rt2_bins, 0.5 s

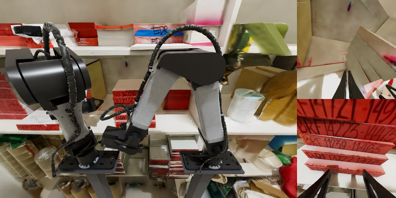R 169 70 54, 95 5 -29, 8 -99 10, 74. L 257 263 124, 87 -45 -22, -33 -84 43, 6. Camera -249 2 430, 87 0 -49, 1 -100 0

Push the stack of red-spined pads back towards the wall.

0 130 126 112 138 148 115 50 128 128 128 128 128 128 235
